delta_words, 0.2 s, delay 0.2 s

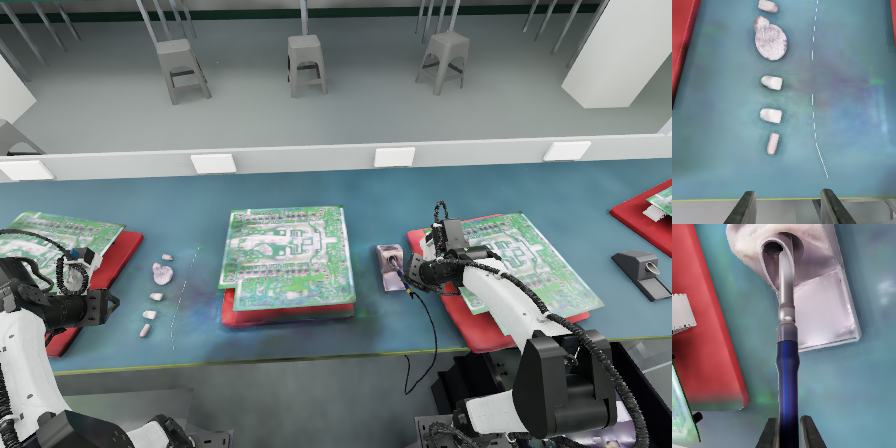R 185 712 405, -39 86 32, 86 47 -21, 12. L -490 616 291, -2 85 53, 100 0 5, 35. Camera 830, 0 77 64, 100 0 0

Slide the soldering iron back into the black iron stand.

R left 1 down 6 away 13 ccw 1 tipright 1 close 12 L right 0 tipaway 0 open 1
